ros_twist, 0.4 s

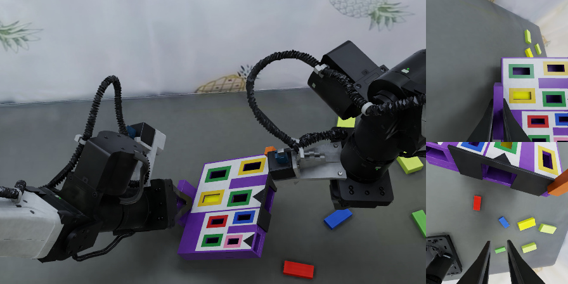R 201 -164 129, 8 12 -99, 100 -5 8, 26. L 243 51 58, 39 -64 -66, -29 -76 58, 12. Camera -183 35 808, 58 -4 -81, -7 -100 0

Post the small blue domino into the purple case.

right_twist: {linear: {x: 0.067, y: -0.072, z: -0.048}, angular: {x: 0.16, y: 0.17, z: 0.68}}
right_gripper: {position: 0.038}
left_twist: {linear: {x: 0.000, y: 0.000, z: 0.000}, angular: {x: 0.00, y: 0.00, z: 0.00}}
left_gripper: {position: 0.000}
